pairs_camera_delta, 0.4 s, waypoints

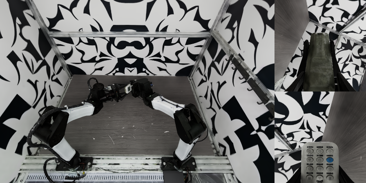R -40 -45 879, -52 -36 77, 11 87 48, 49. L -72 -15 826, 85 -33 40, -10 -87 -48, 58. Camera 871, 1 -62 -78

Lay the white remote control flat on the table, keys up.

R: position x=+0 y=+0 z=-1 rotation rx=+0.2 ry=+0.0 rz=+0.0 grip=-10 | L: position x=-2 y=+1 z=+2 rotation rx=-0.3 ry=+0.3 rz=+0.2 grip=+17
